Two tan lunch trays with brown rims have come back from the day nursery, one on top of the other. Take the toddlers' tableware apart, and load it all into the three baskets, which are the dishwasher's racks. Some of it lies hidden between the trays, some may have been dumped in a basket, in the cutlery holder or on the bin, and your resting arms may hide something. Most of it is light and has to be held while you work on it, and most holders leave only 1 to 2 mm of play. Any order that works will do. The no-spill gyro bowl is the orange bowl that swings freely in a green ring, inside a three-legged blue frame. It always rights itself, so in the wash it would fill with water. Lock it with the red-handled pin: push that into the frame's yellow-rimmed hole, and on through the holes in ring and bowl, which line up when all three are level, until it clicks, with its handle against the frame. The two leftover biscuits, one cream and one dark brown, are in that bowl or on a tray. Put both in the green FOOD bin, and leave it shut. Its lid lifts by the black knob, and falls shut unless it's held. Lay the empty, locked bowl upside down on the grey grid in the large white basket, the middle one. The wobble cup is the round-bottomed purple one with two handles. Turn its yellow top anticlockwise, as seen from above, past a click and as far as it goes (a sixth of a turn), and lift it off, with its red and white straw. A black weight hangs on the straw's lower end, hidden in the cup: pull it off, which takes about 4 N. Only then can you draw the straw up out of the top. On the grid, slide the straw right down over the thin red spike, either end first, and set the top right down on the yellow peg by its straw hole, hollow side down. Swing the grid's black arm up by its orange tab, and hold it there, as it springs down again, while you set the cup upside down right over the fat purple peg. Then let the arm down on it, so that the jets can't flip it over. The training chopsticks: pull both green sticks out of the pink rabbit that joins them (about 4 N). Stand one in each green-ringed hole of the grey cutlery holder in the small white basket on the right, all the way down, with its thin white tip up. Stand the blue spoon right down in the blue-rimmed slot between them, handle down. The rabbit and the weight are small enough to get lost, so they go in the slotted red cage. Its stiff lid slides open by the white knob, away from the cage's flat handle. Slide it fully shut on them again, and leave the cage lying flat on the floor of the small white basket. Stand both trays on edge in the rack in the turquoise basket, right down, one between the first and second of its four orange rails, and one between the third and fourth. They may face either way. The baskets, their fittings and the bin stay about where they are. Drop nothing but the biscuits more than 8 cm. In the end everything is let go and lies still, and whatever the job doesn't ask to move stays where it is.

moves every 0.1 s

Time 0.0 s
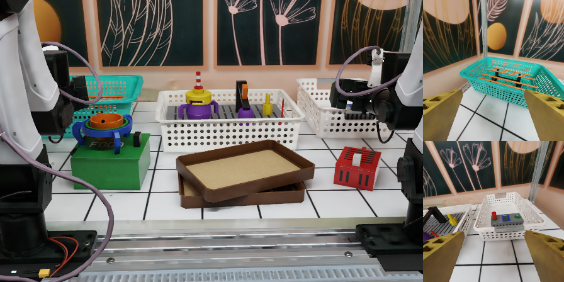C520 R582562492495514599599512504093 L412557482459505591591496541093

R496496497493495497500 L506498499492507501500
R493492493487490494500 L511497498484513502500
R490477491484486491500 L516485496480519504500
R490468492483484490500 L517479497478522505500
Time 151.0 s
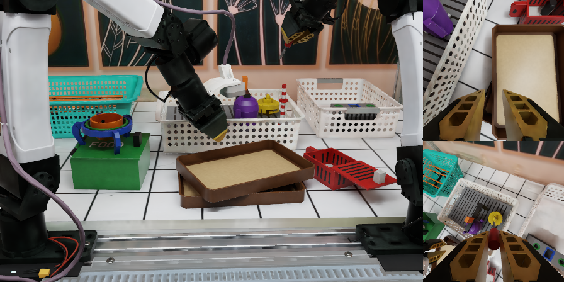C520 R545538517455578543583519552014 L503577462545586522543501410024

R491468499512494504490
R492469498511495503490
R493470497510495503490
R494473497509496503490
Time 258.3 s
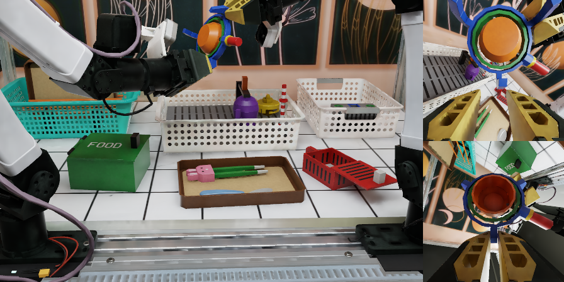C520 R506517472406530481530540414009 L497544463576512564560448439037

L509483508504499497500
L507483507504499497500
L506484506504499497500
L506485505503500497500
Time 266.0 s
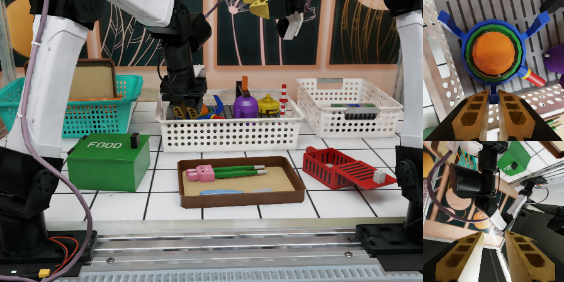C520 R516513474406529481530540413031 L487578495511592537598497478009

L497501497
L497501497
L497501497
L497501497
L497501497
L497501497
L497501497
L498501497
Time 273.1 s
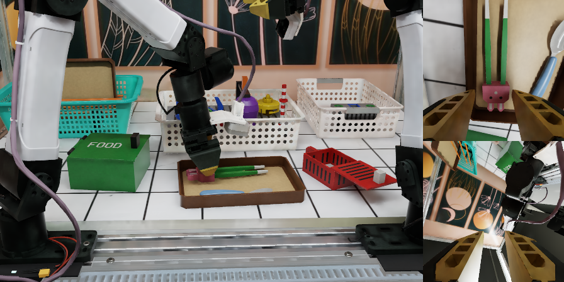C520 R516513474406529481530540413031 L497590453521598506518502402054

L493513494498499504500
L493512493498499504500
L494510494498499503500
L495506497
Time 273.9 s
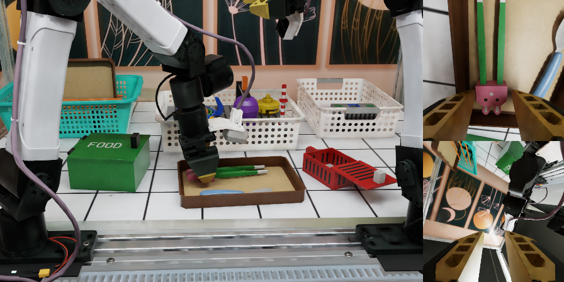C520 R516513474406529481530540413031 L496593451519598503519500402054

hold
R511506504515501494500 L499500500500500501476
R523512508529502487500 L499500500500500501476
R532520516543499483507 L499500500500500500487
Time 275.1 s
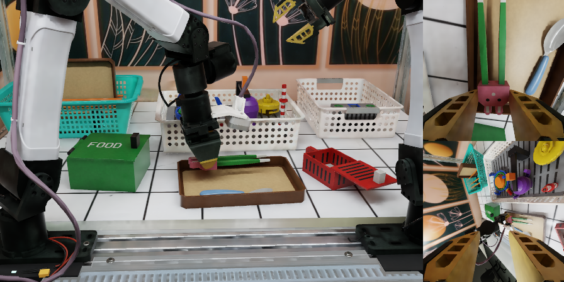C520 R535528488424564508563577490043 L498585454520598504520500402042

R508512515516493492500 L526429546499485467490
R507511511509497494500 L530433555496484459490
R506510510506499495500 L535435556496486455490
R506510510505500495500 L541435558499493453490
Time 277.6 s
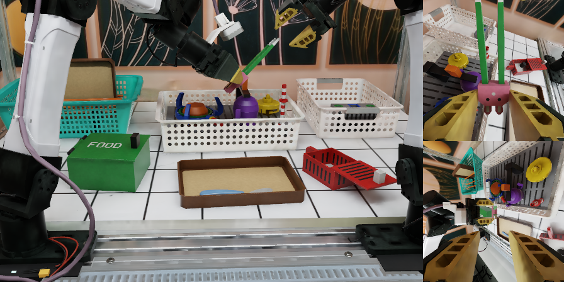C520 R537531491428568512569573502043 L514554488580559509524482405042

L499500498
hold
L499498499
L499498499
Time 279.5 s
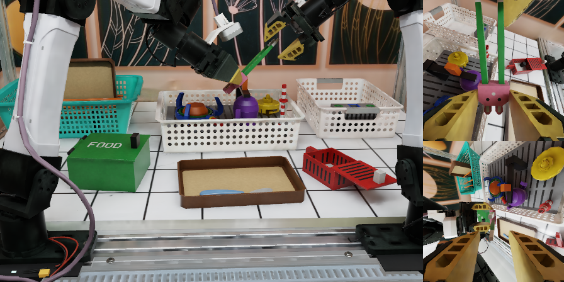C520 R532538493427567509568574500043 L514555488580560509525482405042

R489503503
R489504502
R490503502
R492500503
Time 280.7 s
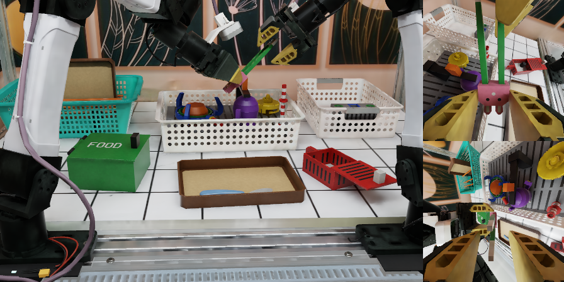C520 R528541493426567508567574501043 L514554488580559510525482405042

R500497502
R500498502
hold
hold
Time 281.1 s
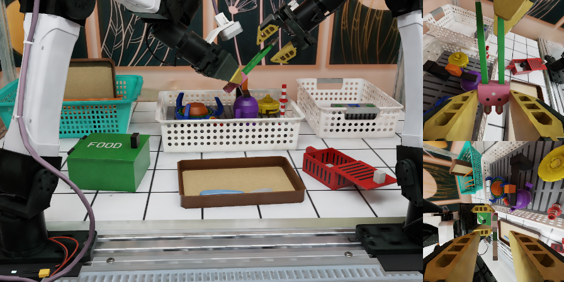C520 R528540493426567509567574502043 L514554488580559510525482405042

hold
hold
R501501500500500500460
R501501500500500500460
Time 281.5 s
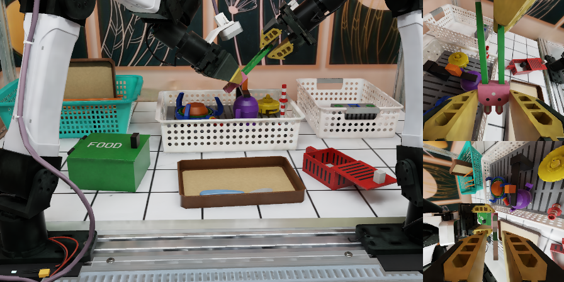C520 R528540493426567509567574502022 L514554488580559510525482405042

R501501500500500500478
R500501500500500500494
R506496502500500500495
R512492504499501500495
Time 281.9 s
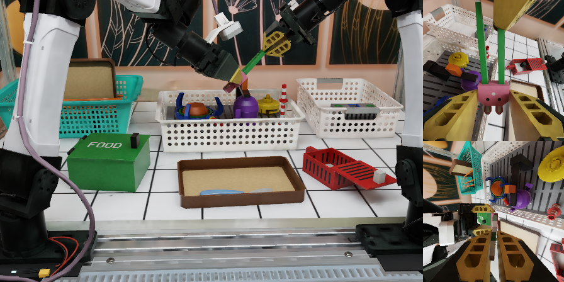C520 R528540494426567508567574502006 L514554488580559510525482405042

R516488505
R519485506 L499502499
R523483506 L499505498
R527482507 L498507496
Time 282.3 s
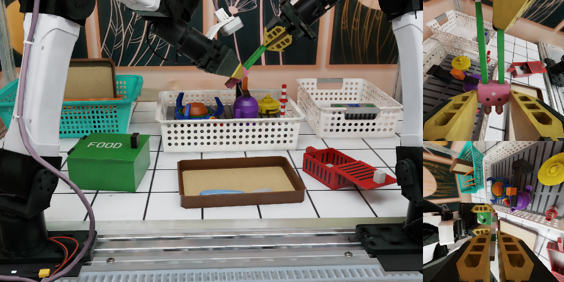C520 R529537495426567506568574504006 L515551489581557512526483405042

R530480508499503501495 L497510494498502502490
R532478510500504501495 L495512493497502504490
R530482509501505501495 L494515492496501505490
R528486508501506501495 L492520490495501506490
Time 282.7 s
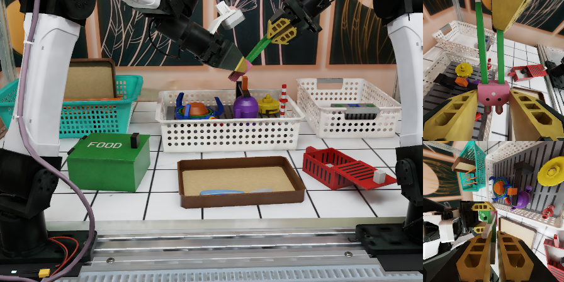C520 R531534496426567503567574505006 L517548490583554513524486404042

R526490508501507500495 L491523489494501506490
R525490509502507500495 L489524490494501506490
R524490510502507500495 L488524491494501506490
R524490510502507500495 L489524490493501507490
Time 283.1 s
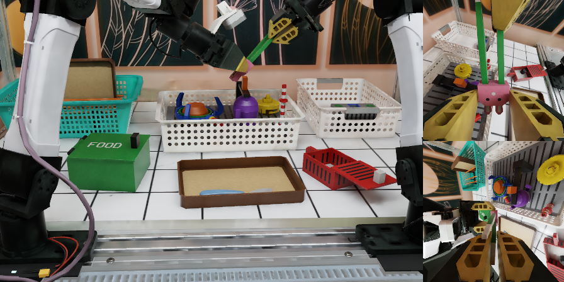C520 R531533495426567503567574505006 L517548490583554513524486404042

R524490510502507500495 L488524490493501507490
R524490510502507500495 L488524491494500507490
R524491510502507500495 L488524491494500507490
R544494516509506495495 L488524491494500507490
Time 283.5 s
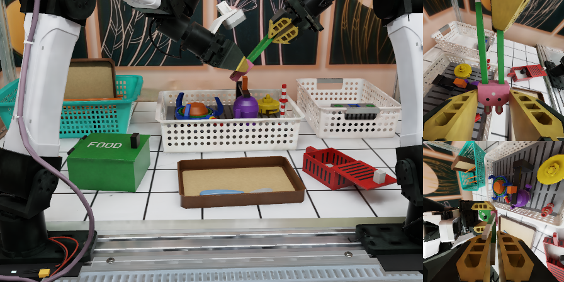C520 R531533495426567502567574504006 L517548490583554513524486404042

R564497521515505489495 L488524491494500507490
R587501530522504482495 L488525491493500507490
R606506540529503475495 L484526491492500507490
R622514551535501467495 L478529491489499508490
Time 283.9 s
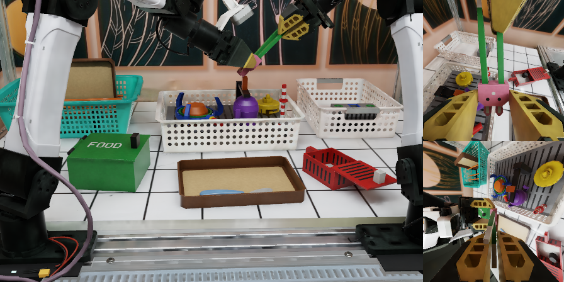C520 R537531494424565502565575515006 L522545491585550516522494403042

R638523560540500459495 L472535489485498510490
R654531568543500450494 L468540486482498511490
R672539575545500442494 L465544483478499511490
R689545582547502435494 L461547481476499512490
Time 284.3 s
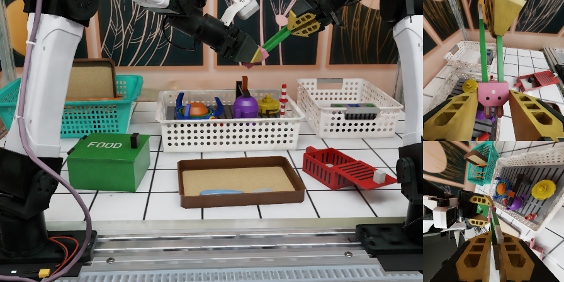C520 R542529496421562502558573536007 L525541493586546521523502403042

R686546580543507435494 L459549479474500512490
R685547580541510435494 L458550479473500513490
R684548580539512436494 L458550479473500513490
R684548580539513436494 L458550479473500513490
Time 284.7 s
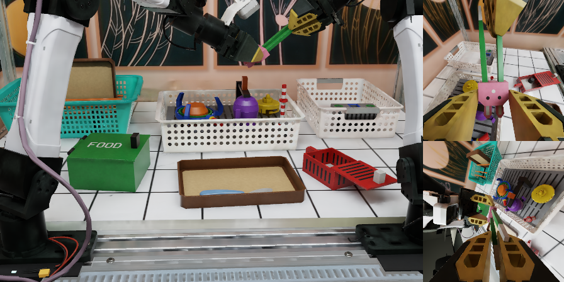C520 R542528496421561502557572541007 L525541493586546522523503403042

R684548580538514436494 L458550479473500513490
R684548580538514436494 L458551478473500513490
R684548580538514436494 L458551478473500513490
R684548580538514436494 L458551478473500513490
R684548580538514436494 L458551478473500513490
R684548580538514436494 L458551478473500513490
R684548580538514436494 L458551478473500513490
R684548580538514436494 L458551478473500513490
R684548580538514436494 L458551478473500513490
R500500500500500500494 L458551478473500513490
L458551478473500513490
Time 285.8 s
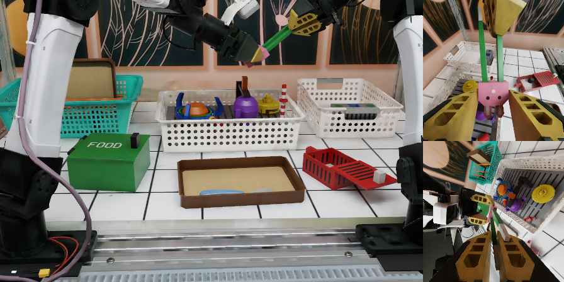C520 R541529495421561501556572540007 L525541493586546520522501403042

R504501502 L458551479473500513490
R510500505504502497494 L462548481476499513490
R515499507506503497494 L468546483478497512490
R516499508507503496494 L470546484479497512490
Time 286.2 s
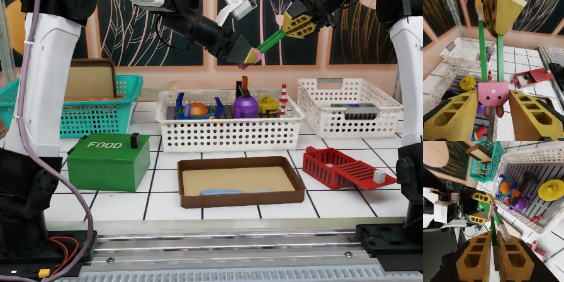C520 R539529494420560498555574538007 L522542492587547517520498402042

R516499508507503496494 L471546484479497512490
R516498508508503496494 L471546484479497512490
R516498508508503496494 L472546485479497512490
R517498508508503496494 L472546485480497512490
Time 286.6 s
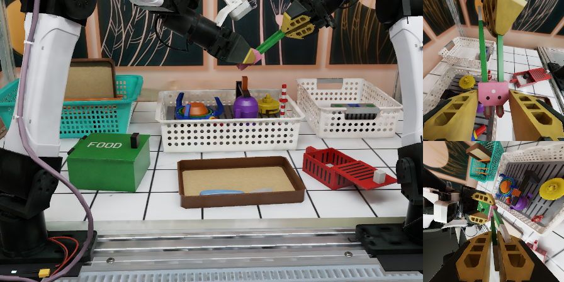C520 R538530494420560497555575537006 L522543491586548516520496402042

R517498508509503496494 L473545485480497512490
R517498508509503496494 L473545486480496512490
R518497509509503496494 L473545486481496512490
R518495509510503496494 L474543487481497512490
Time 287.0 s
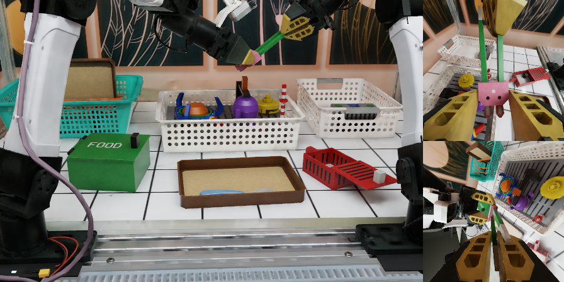C520 R538530494420560496555575536006 L521543491586548515520495402042

R519495509510503496494 L474543487482497511490
R519495509510503496494 L474543487482497511490
R514498508510503496494 L474543487482497511490
R509501506509504495494 L474543487482497511490
R505504505507506495494 L475542487482497511490
R502502504507508494494 L478538488483497510490
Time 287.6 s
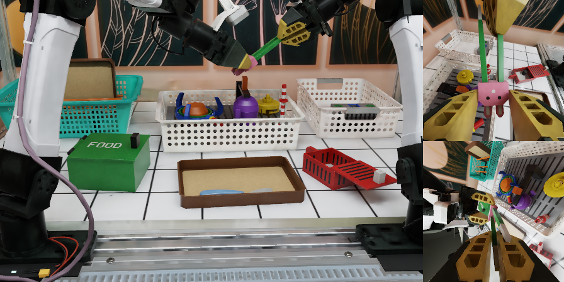C520 R536534493419559495555577532006 L519546490584552514520493402042

R500502503505511493494 L481533489485497509490
R497503503503513492494 L485529490486497507490
R501498505505511493494 L489523492488496506490
R502495507505512494494 L493516495491497504490
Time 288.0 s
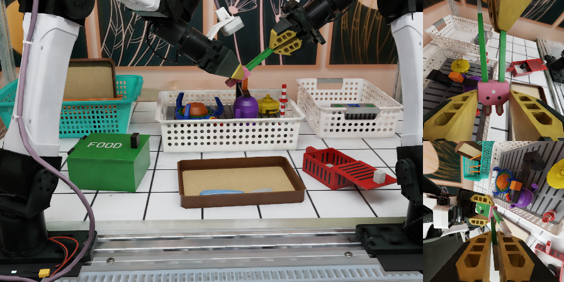C520 R531538492422563496560576522006 L515552488582557510522487403042

R503494507505513494494 L497510498494497503490
R503494506505513495494 L499508499495498502490
R505493507506510495494 L501505500497498501490
R504493507506510495494 L503503502
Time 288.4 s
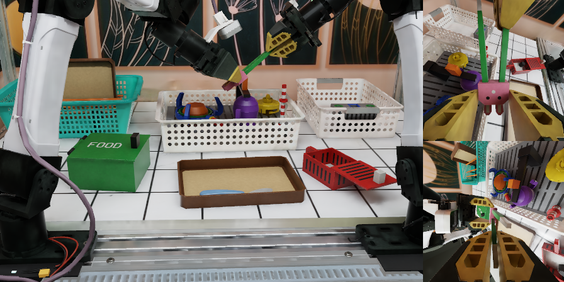C520 R530540491423564500564576513006 L513553487580560509524482405042

R503494506505509495494 L503502502
R502495504504510495494 L504501502
R504494504505508495494 L504498502502502499490
R504494503504508496494 L505497502503502498490
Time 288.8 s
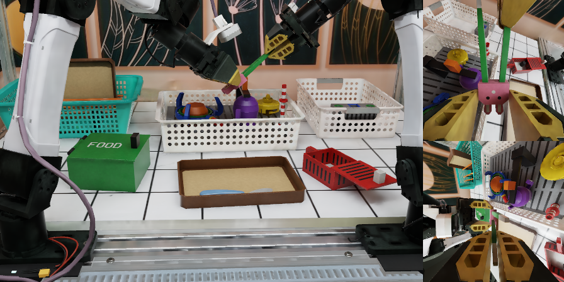C520 R529541492426567503567574507006 L513555487579561509526479406042

R503494502504507496494 L505494502504502498490
R503492502505506497494 L504493501504502498490
R504492502505505497494 L504493501504502498490
R504492502506504498495 L504493501504502498490
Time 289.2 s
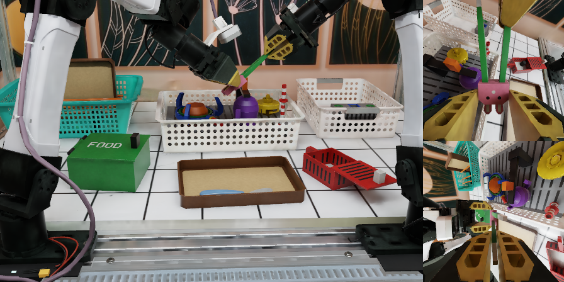C520 R529541492427568505568573503006 L513556487579561509527479406042

R504492501506503498495 L504493501504502498490
R504492501506502498495 L503493501504502498490
R504492501506502498495 L503493502504502498490
R504492501505502499495 L502493502503501498490
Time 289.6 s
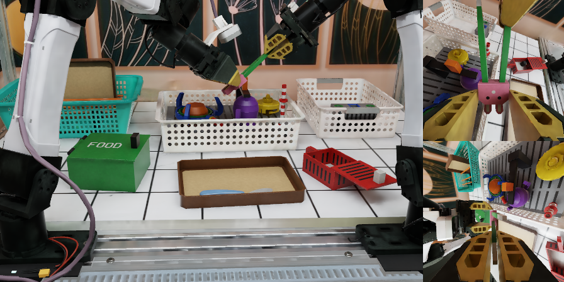C520 R529541492428569507569572504006 L513555488579560509526481405042

R504494501504502499495 L502494501
R503496501 L501496500
R501497501 L500497499
L500498499
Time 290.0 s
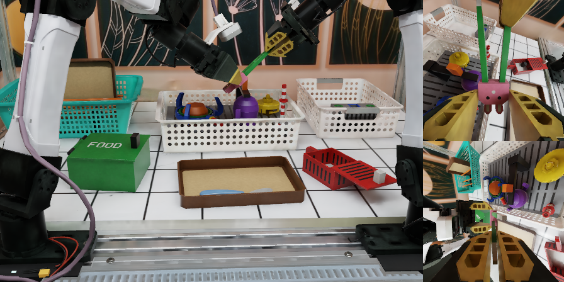C520 R529540492428569510570572505006 L514555488580559510525482405042

L499498499
L499498499
L499498499
L499498499
L499498499
L500498499
L500498499
L500498499
L500498499
L499498499
L500498499
L500498500
L500498500
L500498500
R501499501499499501495 L500498500
R501500502498499502495 L500498500
R501501503497498503495 L500498500
R501503503495498503495
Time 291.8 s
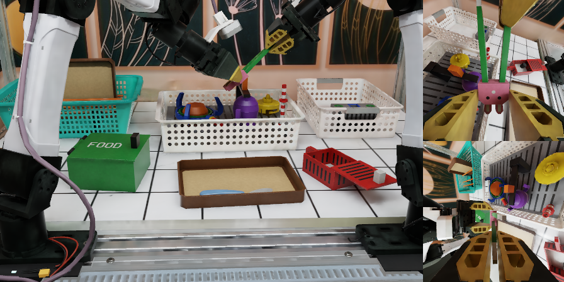C520 R530538493428569510569572507006 L514553488580558510525482405042

R500506504493498504495 L499503500
R500509505492498504495 L499506500
R499511504492498504495 L499507499
R499510503493499504495 L499507499
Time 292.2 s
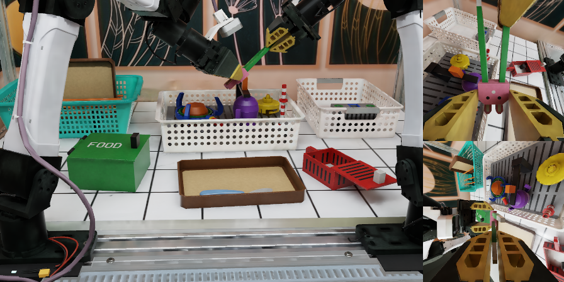C520 R530538493427568508568573508006 L514552488581558510526481405042

R499510503493500503495 L499507499
R499510503493501503495 L499507499
R499510503493501503495 L499506499
R498511502493500502495 L499506499
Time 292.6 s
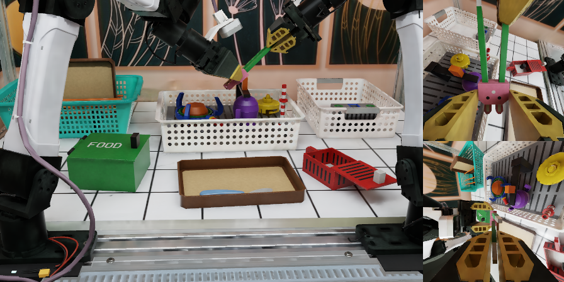C520 R530538494426567506567574506006 L514553488580559511526482405042

R497509501494500501495 L500505499
R498505501497500500495 L501503499
R500502500 L502501499
L502500500
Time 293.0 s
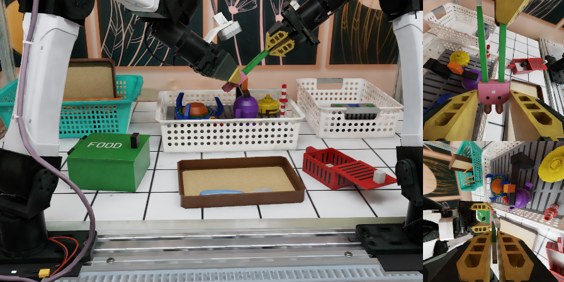C520 R530540494425566503566575504006 L513554488579560510526482405042

L502500500
L502500500
hold
L502500500
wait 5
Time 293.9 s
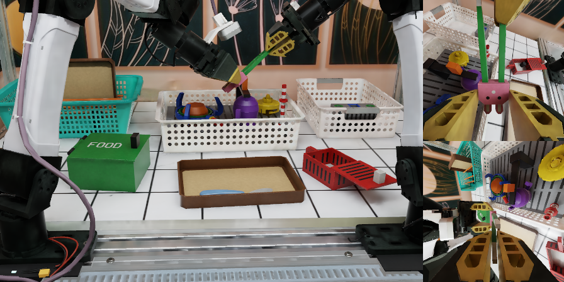C520 R530540494425566503566575503006 L513554488580560510526481405042

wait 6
R501498503502501500495 L498505500499500502490
R503495505503502500495 L495511498496499504490
R506492508504502500495 L493515497494498506490
R508489510506502501495 L491517495493498508490
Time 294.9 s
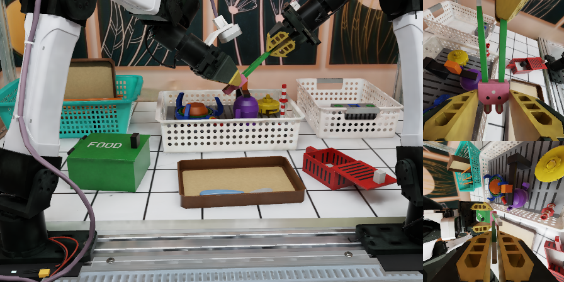C520 R531540494426567505568574503006 L513556488579560509525480405042

R509486511506502502495 L492517493492498509490
R507487509505501502495 L493516492492498509490
R504490505504500502495 L494512495494498508490
R502494500 L496506498497497507490
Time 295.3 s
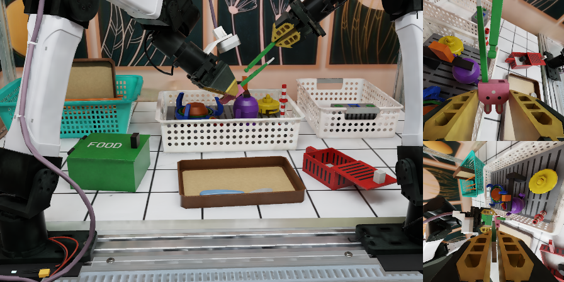C520 R534536499426566512567574506006 L512561485576564503527473407042

R502497498500499501495 L497503500498497507490
R502497498 L498501502499497506490
R503498497 L497501503499497507490
R503498497499498501495 L497501504499497507490
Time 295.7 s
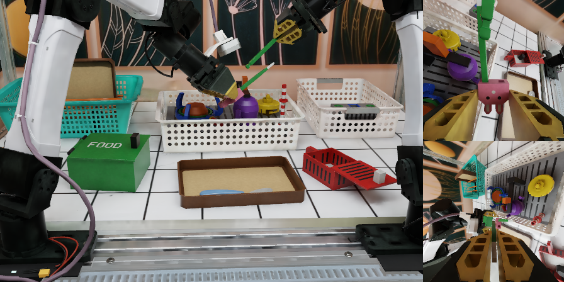C520 R534534500426566514567574507006 L511562484575566501527471408042

R502500496 L497499505500497506490
R501504493497498501495 L498498505501497506490
R499506492496498501495 L498498505502497505490
R499506491495498501495 L498497505502497505490
